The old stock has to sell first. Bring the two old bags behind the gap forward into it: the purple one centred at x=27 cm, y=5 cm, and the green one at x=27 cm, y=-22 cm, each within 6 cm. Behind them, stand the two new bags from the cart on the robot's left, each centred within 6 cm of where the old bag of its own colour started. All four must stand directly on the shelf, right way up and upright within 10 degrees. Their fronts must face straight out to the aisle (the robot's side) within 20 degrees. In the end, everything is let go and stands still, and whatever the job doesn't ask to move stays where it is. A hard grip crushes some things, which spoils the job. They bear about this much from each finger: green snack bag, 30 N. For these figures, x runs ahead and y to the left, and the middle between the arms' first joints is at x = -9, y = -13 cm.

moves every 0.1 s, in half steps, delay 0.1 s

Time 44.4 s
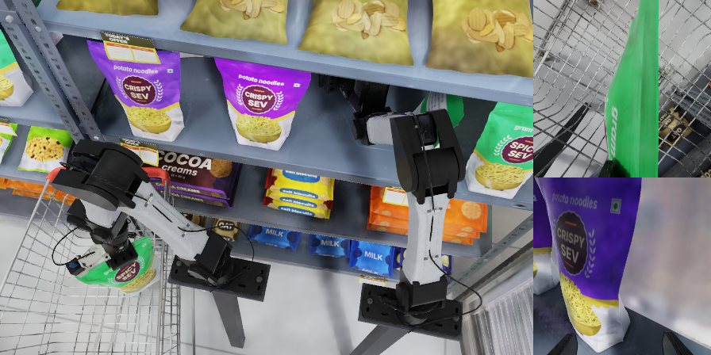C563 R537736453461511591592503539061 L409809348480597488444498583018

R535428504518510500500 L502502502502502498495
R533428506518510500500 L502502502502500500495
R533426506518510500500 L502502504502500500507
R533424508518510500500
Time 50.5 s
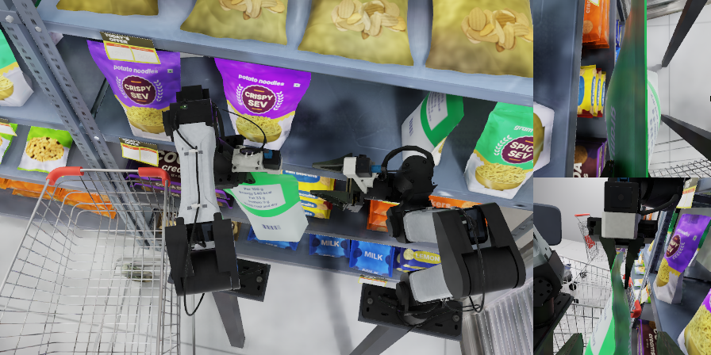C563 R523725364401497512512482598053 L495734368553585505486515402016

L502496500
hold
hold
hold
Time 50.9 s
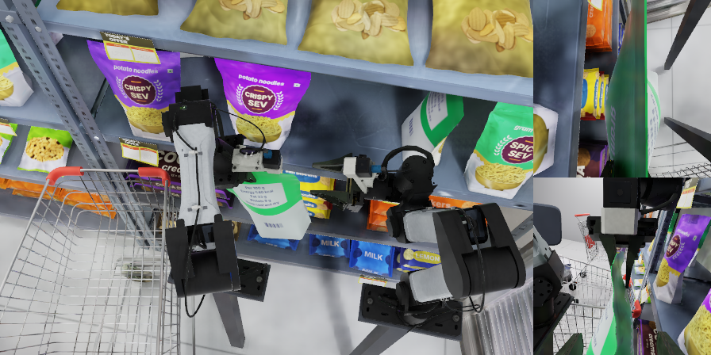C563 R523725364401497512512482598053 L495733368555584506486516402016

R483500512504506499482
R465502527506514497482
R450504533505516495491
R443500540508516497500
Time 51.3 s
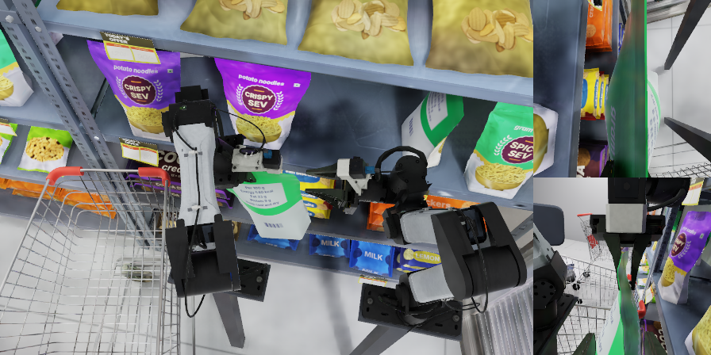C563 R519727363401498511511484598035 L495733368555584506486516402016

R439500540508512497500
R436510536504510498500
R443510528504506498500
R452510518504502498500
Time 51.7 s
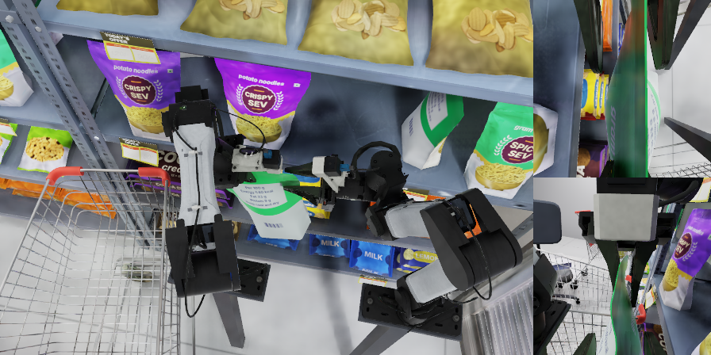C563 R508728364401500511511483598035 L495733368555584506486516402016

R472502518
R484498518506504499500
R492496517506504501500
R494498517504504501500
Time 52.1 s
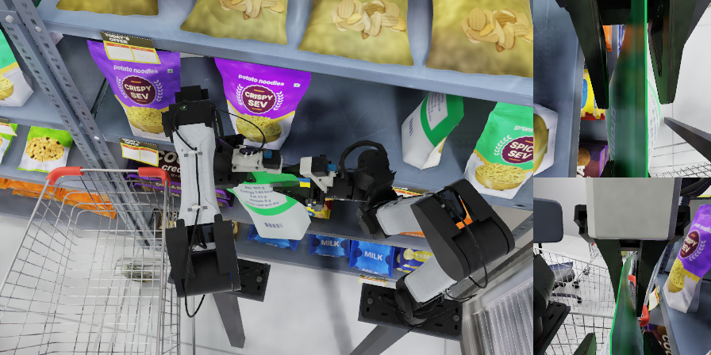C563 R504729365401500510510483598035 L495733368555584506486516402016

R494500515
R496500515
R495498511
R497498508
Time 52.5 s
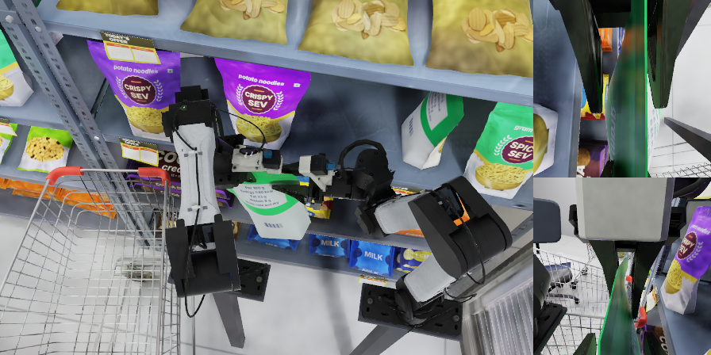C563 R504729366401500511511482598035 L495733368555584506486516402016

R499500504
hold
hold
hold
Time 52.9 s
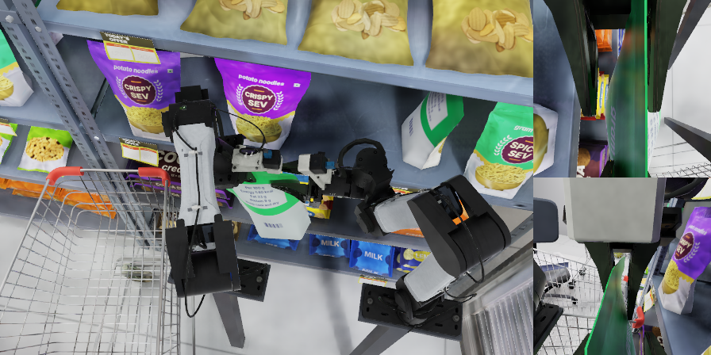C563 R504729367401500512512482598035 L495733368555584506486516402016

R500496500
R498490500
R498490500500500500495
R500492498502500500495
R499490496502500500494
R502490498502500500494
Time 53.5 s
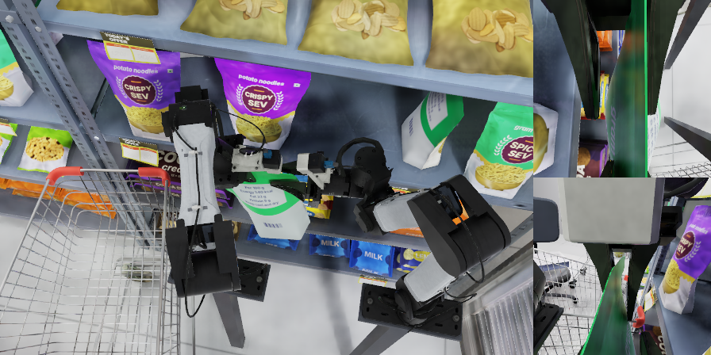C563 R503729367401501512511482598030 L495733368554584506486516402016

R502490500502500502494
R502488502504500501494
R502490502504500501494
R502488502504502501494
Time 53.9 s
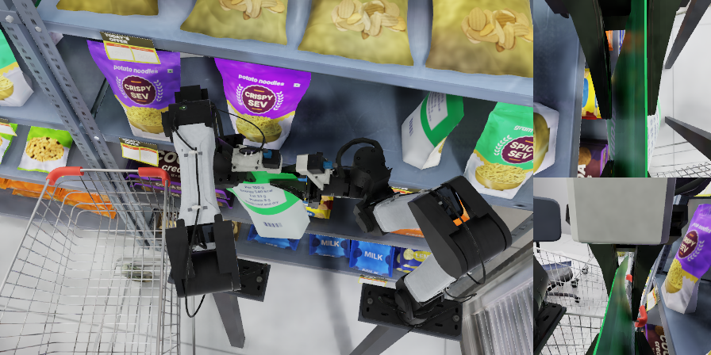C563 R503729366401501511510483598021 L495733369554584507486517402016

R500492502502502502494
R501494504502502502494
R500494502502500502494
R500496502502500502494
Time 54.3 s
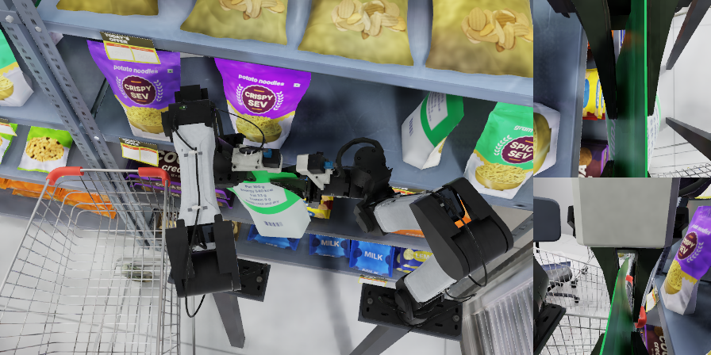C563 R503728366401501511511482598017 L495733369555583507487517402016

R500496500502500502495
R500496500502500502507
L500504498
L500504498
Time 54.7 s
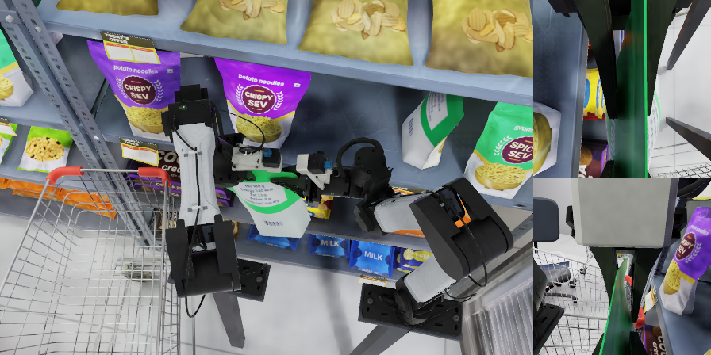C563 R503728366401501512511482598015 L495732369555583507487517402016

L499504496
L499504496
L499504496
L499504496
L498504498
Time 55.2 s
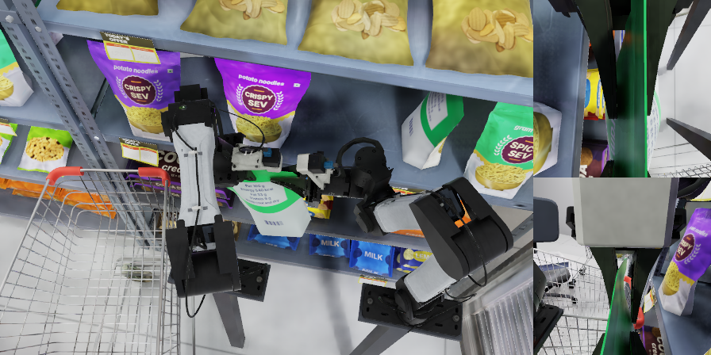C563 R503728366401500512512481598015 L495732369555583507487517402016

L498504498
L498504498
L498504498
L498504498
L500504498
L500504498
L498504498
L498504498
L498504498
L500504498
L500504498
L498504498
L498504498
L498504498
L500504498
L500504498
L498504498
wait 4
R500498498500498500504 L500500500500500502540
L500500500502502502540
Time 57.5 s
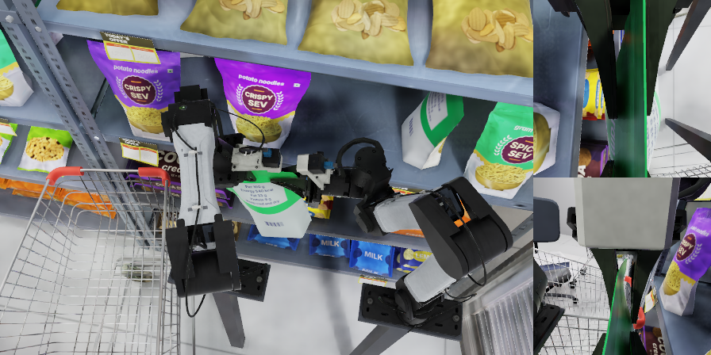C563 R503728366401500511511481598015 L495733369555584506487516402025

R522494497496504501500 L478486517508488501525
R542490499492512501500 L458476532514474500506
R586466509491536509500 L421466544517452508500
R615450515488558518500 L396458552518438516500
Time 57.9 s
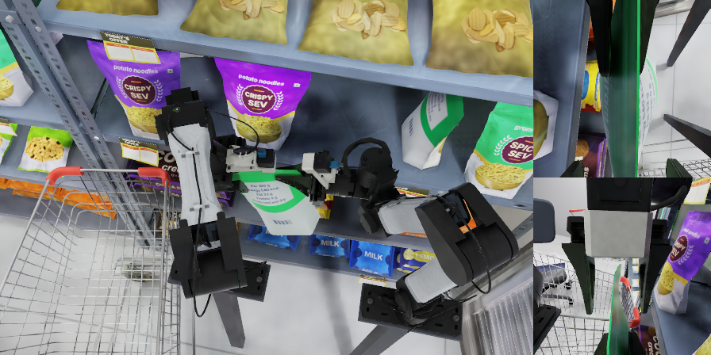C563 R507726367401499516516481597014 L490734370552585511494516402060

R631432528493580523500 L375454544515428522500
R632422539498594529500 L365454535510422527500
R625428534503594526500 L361458518502420528500
R621438531505592524500 L360460508497418527500
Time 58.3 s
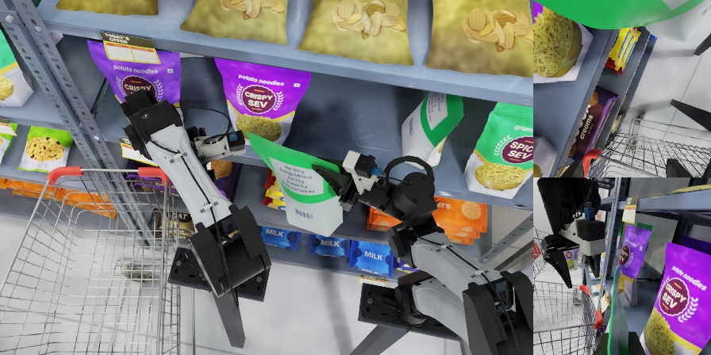C563 R525713367414488549551483584014 L471730374535589530528521406060

R589462517502566516500 L366462493493422523500
R557478505501542510500 L373464486493426521500
R531494504501524504500 L399464487496442515500
R515502506498514502500 L424466492501456510500
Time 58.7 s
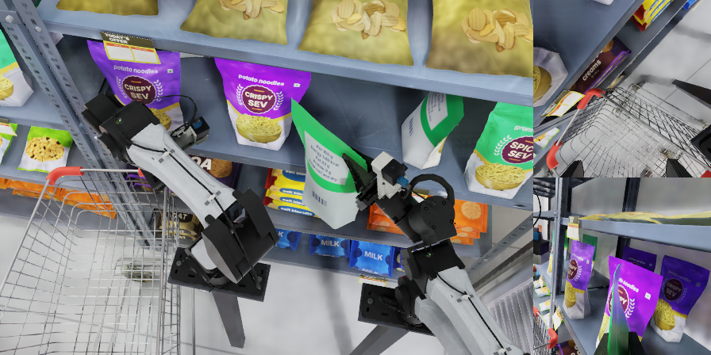C563 R537705367434479572575485565014 L452727372512594533558520421060

R509506509498510500500 L454470502505472507500
R507508509498506500500 L473472508507482507500
R507508507498506498500 L481474510509486507500
R505510505 L481474510509488505500
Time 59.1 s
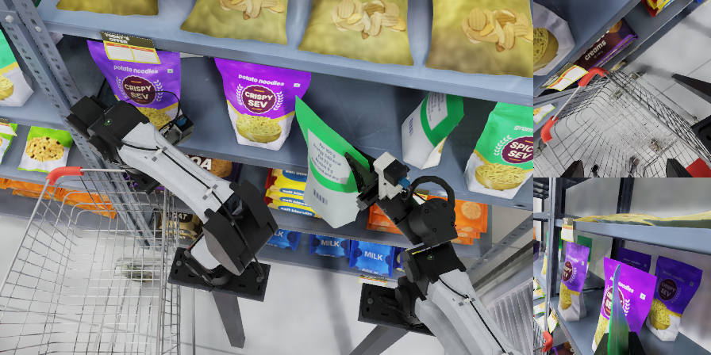C563 R538704368436479573576485563014 L446727370507595531566519428060

R505508505 L483474512509490505500
R504504503 L483472512509490507500
R502504502 L487480510509492505500
R500504502 L493488507506494501500
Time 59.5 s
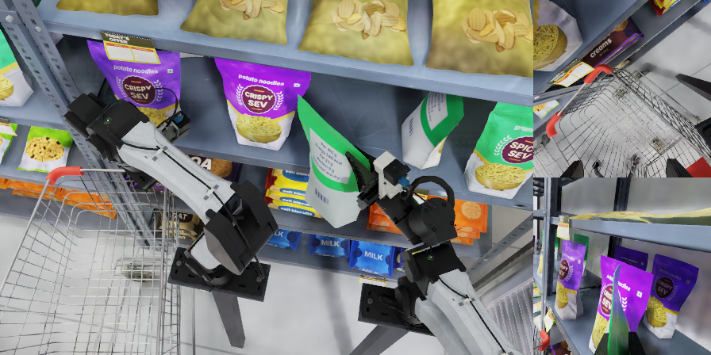C563 R539705368437479575578485561014 L445725371504594533568522430060

L499492504
L501494504
L502496504
L502498502
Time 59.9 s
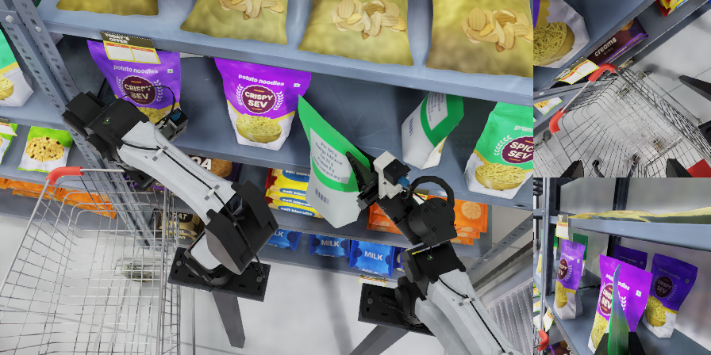C563 R539705368437480575578485561014 L444724372503594535570523432060

hold
hold
hold
R513502508500508502500
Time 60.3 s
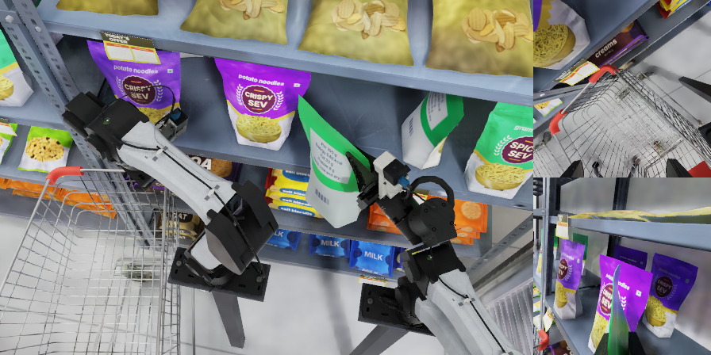C563 R539705368437480575578485561014 L444724372503594535570523432060

R529504518500518502500
R550506532500532502500
R572502545502546504500
R594504558504560503500
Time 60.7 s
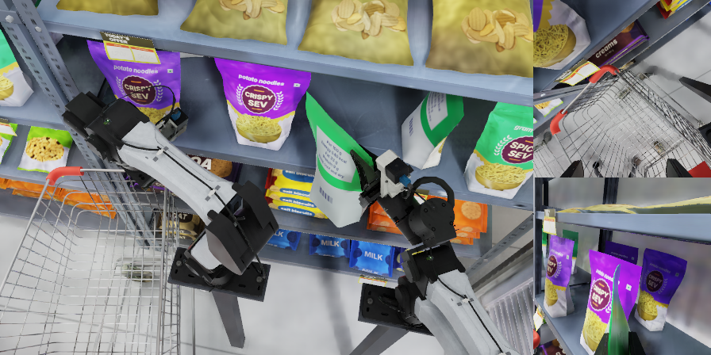C563 R543707371444480581583486554014 L444723372503593536570524432060

R608508569504570503500
R605516577502574502500
R597522582500574502500
R559524585500560500500
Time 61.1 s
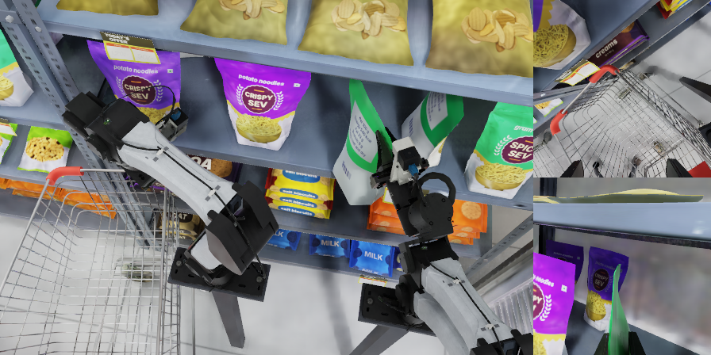C563 R556708383474476593596486523014 L444723372503593536570524432060

R523524586500548500500
R478512598500530498500
R452502609502520498500
R451502619502516500500
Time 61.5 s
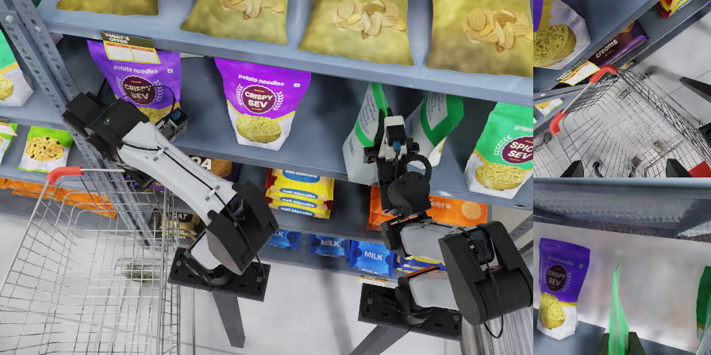C563 R558712398495475597599486501014 L444723372503593536570524432060

R456502625504514499500
R474502628504518499500
R486502629502522500500
R526502620502534500500
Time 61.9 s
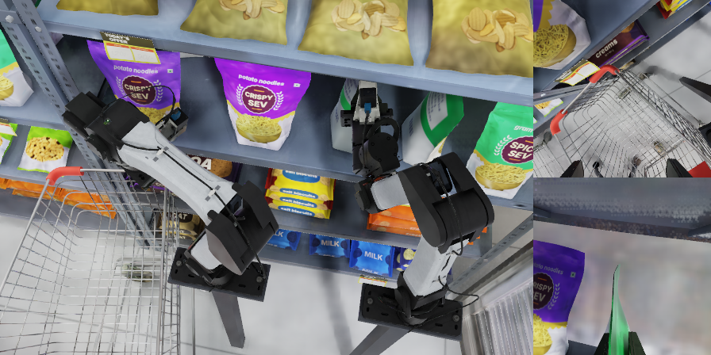C563 R551713420504473596599485492014 L444723372503593536570524432060

R557502612502546498500
R602502588500558498500
R629502566498566496500
R636500541498564496500
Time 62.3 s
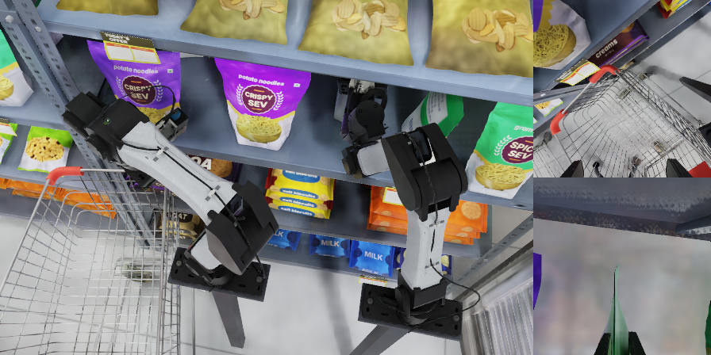C563 R558713437525472593595486470014 L444723372503593536570524432060

R633500527498560496500
R609498516498548498500
R590496511500538498500
R564496508500524498500
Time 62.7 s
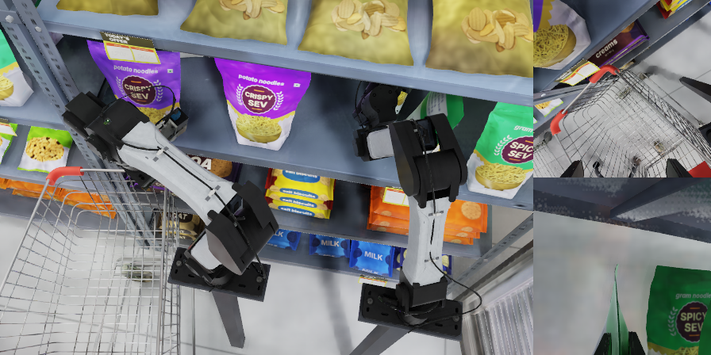C563 R579714442552472581581486443013 L444723372503593536570524432060

R546494510501516496500
R524496511502506498500
R510496513
R502500512
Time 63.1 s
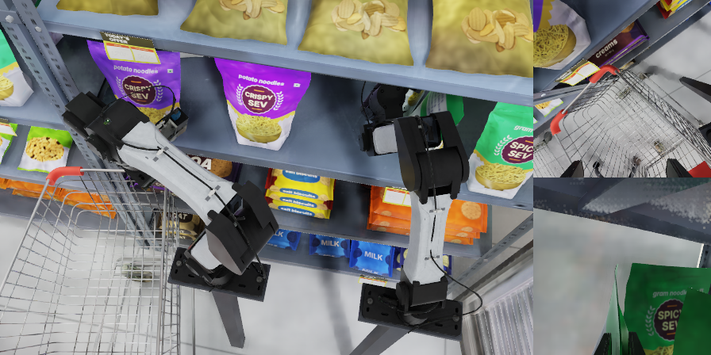C563 R586714442559472575575486436013 L444723372503593536570524432060

R502504512500498498500
R502506512
R502508512498498498500
R502508512498498498540
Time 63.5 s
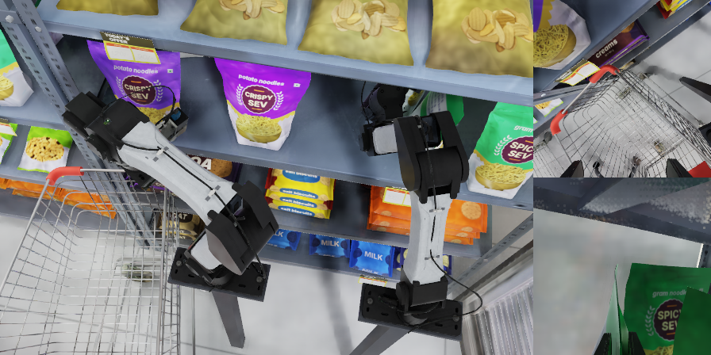C563 R586714442559472575575486435013 L444723372503593536570524432060

R502508512498498498540
R501510510496498499529
R501512510496498499510
R501512510496498499505
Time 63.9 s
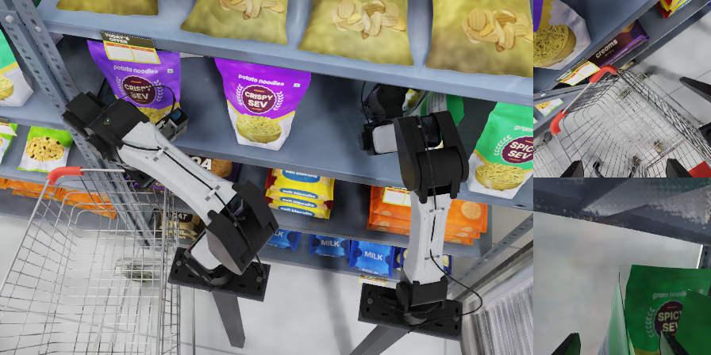C563 R586713442559471575575487435059 L444723372503593536570524432060

R501512510
R501512510
R501512508
R499508504
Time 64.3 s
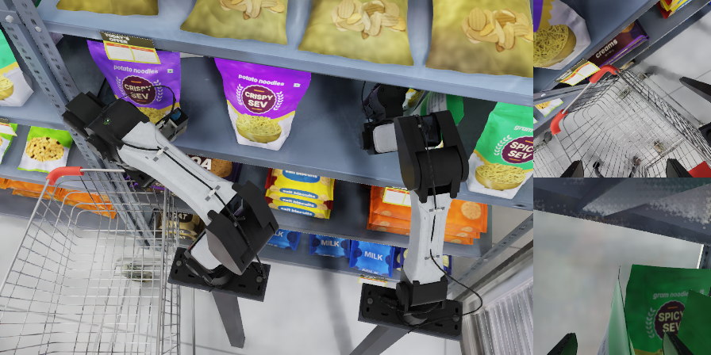C563 R586714442559472575575486435061 L444723372503593536570524432060

R498504502
R498504502
hold
hold
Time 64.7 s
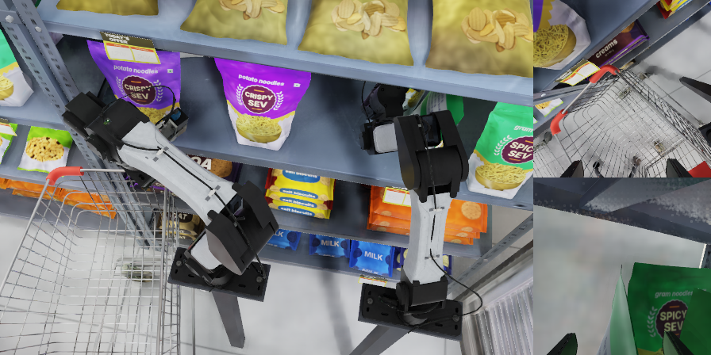C563 R586714443559472576575485436062 L444723372503593536570524432060

hold
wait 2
R493516481495502511500
R489532463491506521500
R479540446487506524506
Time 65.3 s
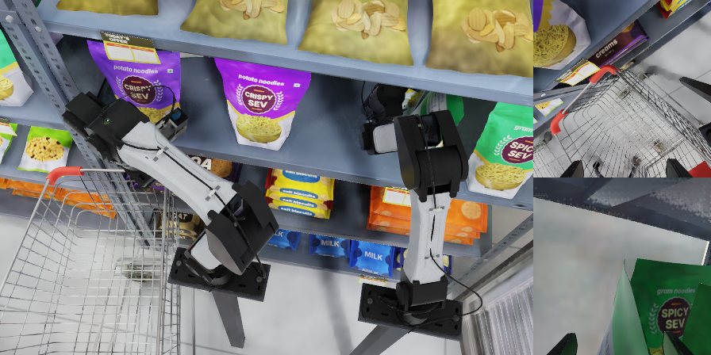C563 R586718443559476577576483437062 L444723372503593536570524432060

R469524435489506526506
R458500453497504521500
R454490474502502516500
R447488499504496514500
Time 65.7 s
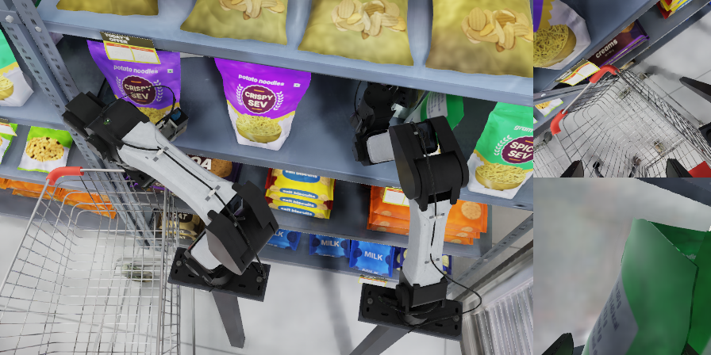C563 R580725438560490579577481439067 L444723372503593536569524432060

R440482518506490515500
R436474534510486517500
R431476541512482519500
R434486549509478519500
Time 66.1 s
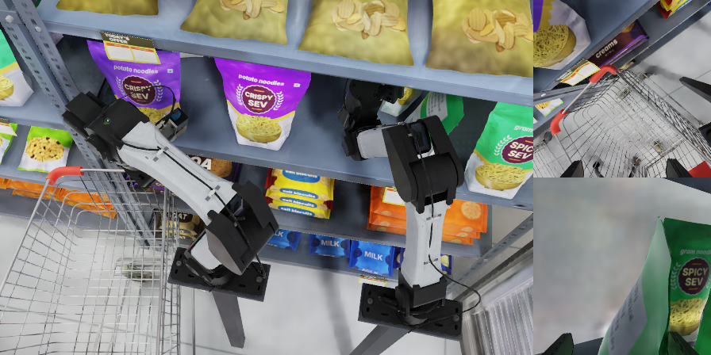C563 R572725442558494581580485442067 L444723372503593536569524432060

R434496555504476518500
R441498562504476518500
R446500565504474518500
R454502566502474516496
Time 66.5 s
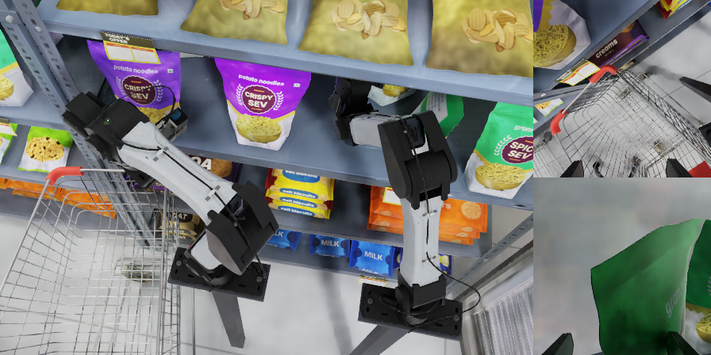C563 R565723452551498586586491449067 L444723372503593536569524432060

R462504567500476516500
R482504563500482514495
R503506558497490510500
R507504537499494508500
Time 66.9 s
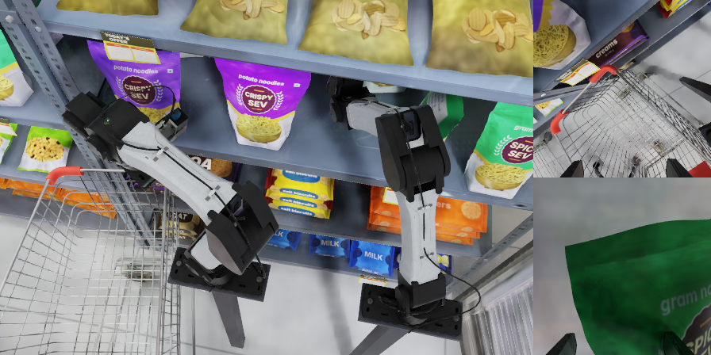C563 R560724462541502591591495459062 L444723372503593536569524432060

R498498518503494506500
R490498483502488504500
R484500456502480504500
R487500417500476502500
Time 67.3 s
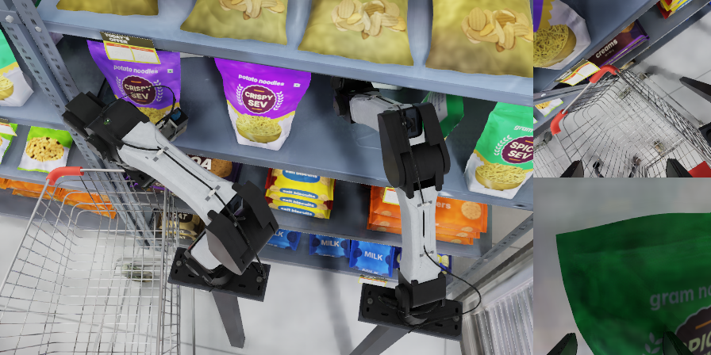C563 R560726465537504593593496463062 L444723372503593536569524432060

R490476392504474503500
R498452393511480505500
R506450402511486505500
R504466437506492503500
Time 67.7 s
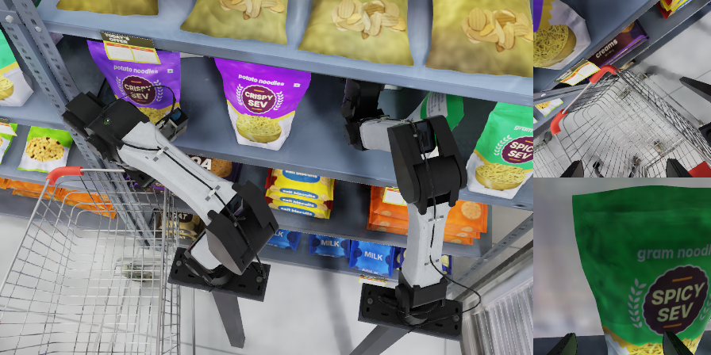C563 R560728449527506596596496473062 L444723372503593536569524432060

R502478466504496503500
R498480482506498503500
R500480484506500503500
R502480484506500503500
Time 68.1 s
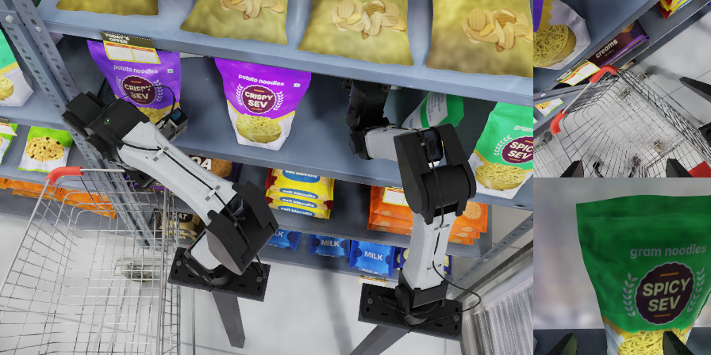C563 R560727445524506597597497476062 L444723372503593536569524432060

R502480484506500503500
R500480488
R499482492
R499492496
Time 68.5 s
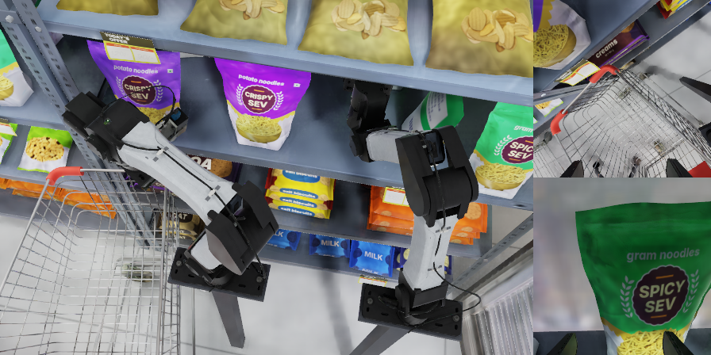C563 R561725444524504597597498476062 L444723372503593536569524432060

hold
hold
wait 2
R496502472
R495502444500502500500
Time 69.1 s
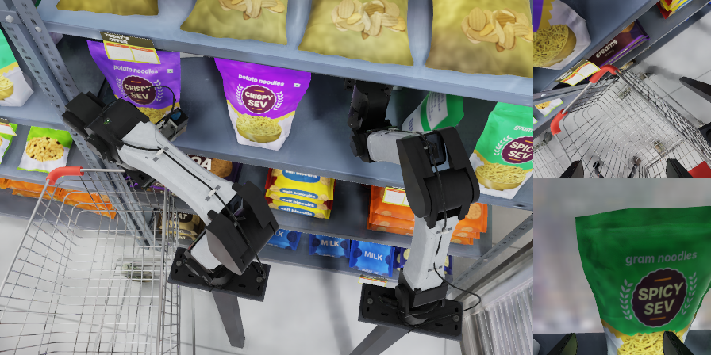C563 R561724443524503597597499476062 L444723372503593536569524432060

R492502406500500500500
R489500380500498500500
R497504363500494500500
R504506358500492500500
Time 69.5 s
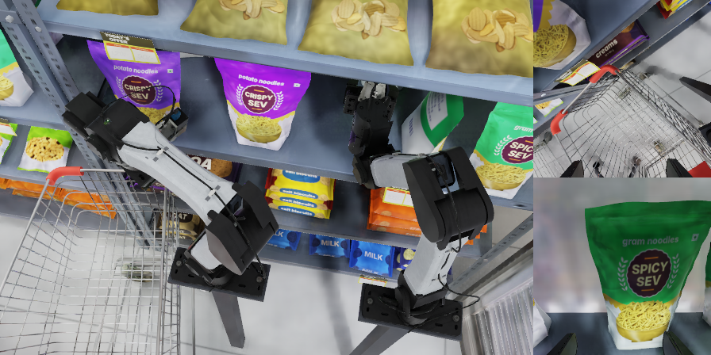C563 R559725426521503598598499479062 L444723372503593536569524432060

R517510363496486501500
R521508368494480503500
R526506388492470501500
R524504404492460501500
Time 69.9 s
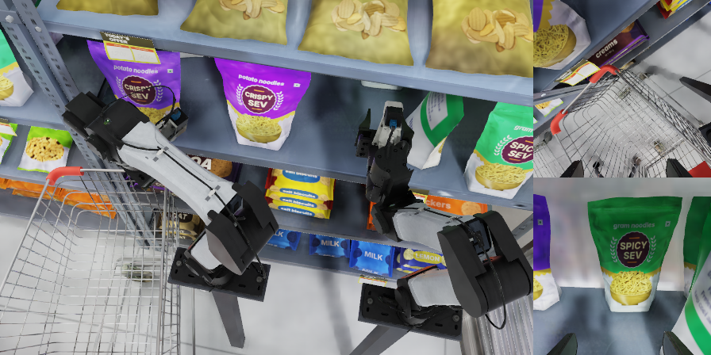C563 R563725401514505599599499487062 L444723372503593536569524432060

R539504428494460501500
R545502440496458502500
R557504460496468499500
R561508472494474497500
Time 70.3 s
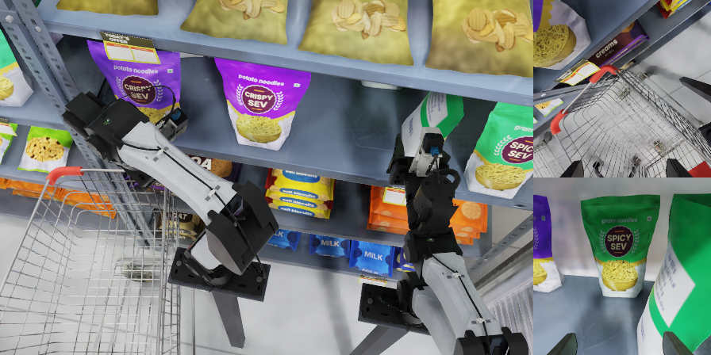C563 R578724387505506600600501495062 L444723372503593536569524432060

R567514485494492497500
R574514493494506497500
R544512500494504497500
R519514504494500499500
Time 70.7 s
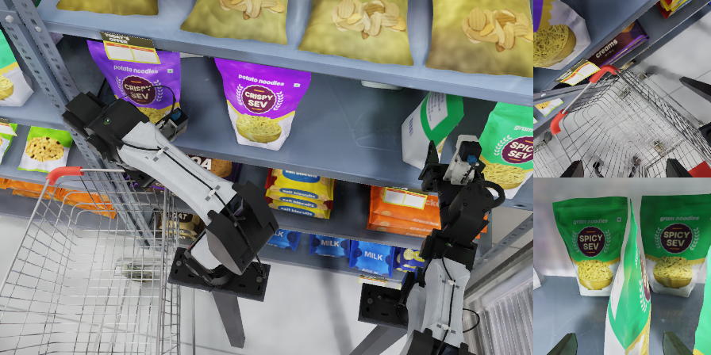C563 R593724383510507599600501490062 L444723372503593536569524432060

R499504506496496497500
R499504504496496497500
R501506504
R501506504
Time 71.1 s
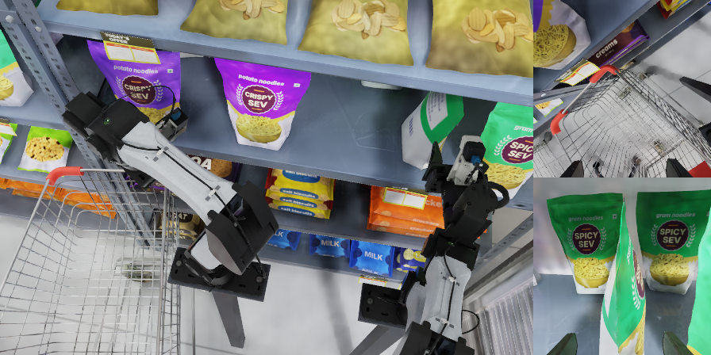C563 R594725383509507599600501491062 L444723372503593536569524432060

R502504504
R502500504
R502494504
R502490504
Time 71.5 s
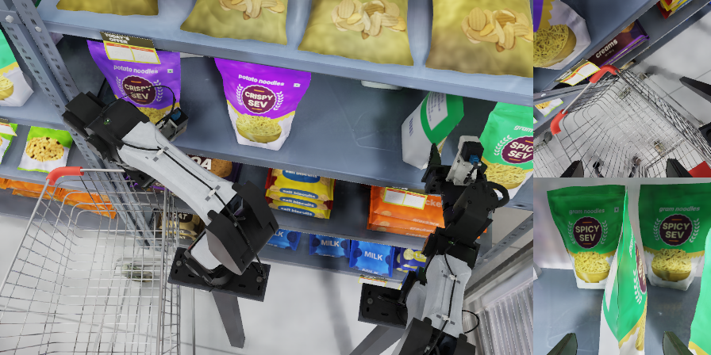C563 R594727384508510599600500492062 L444723372503593536569524432060

R502490502
R502494500
hold
hold
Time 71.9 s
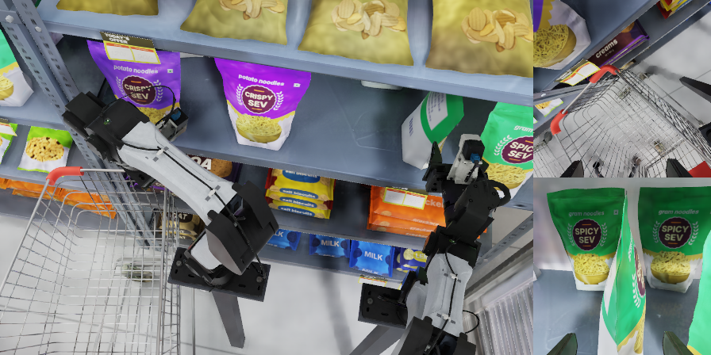C563 R594726384508510599600500492062 L444723372503593536569524432060

hold
R503498510506502501500
R506498517512504502500
R510510527514504502500
R508530529509504507500
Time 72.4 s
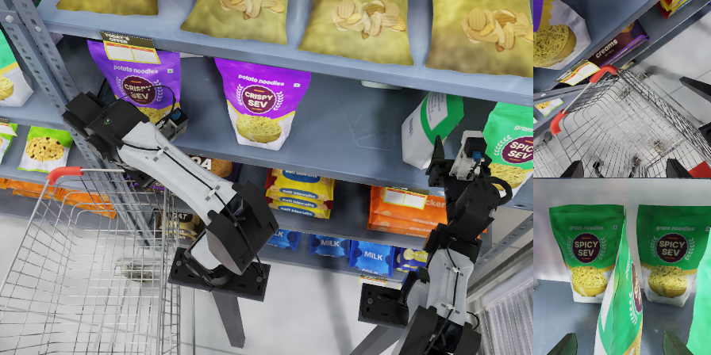C563 R595721386508500600600497492062 L444723372503593536569524432060

R507548535503504510500
R507546537503506510500
R506542550503506510495
R508534560503506510495
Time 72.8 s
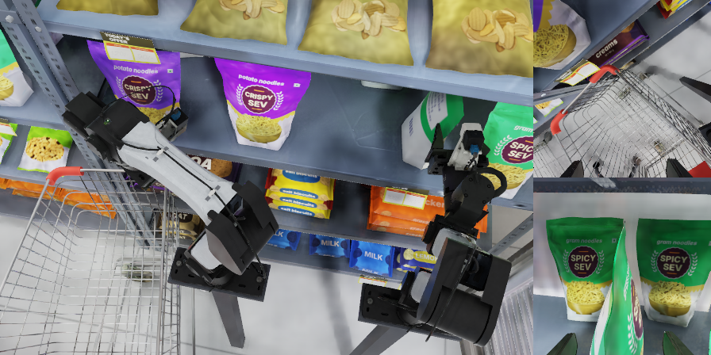C563 R596723394508492599600496492060 L444723372503593536569524432060

R506520560503502508494
R502506550503502506494
R499502526501502506494
R499500510503502506494
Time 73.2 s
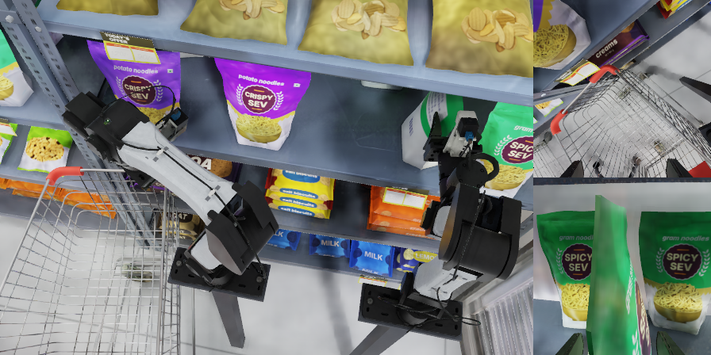C563 R597726404508491599600497492052 L444723372503593536569524432060

R500504502501502506494
R500506500499502506494
R498506500499502506494
R498506500499502506494
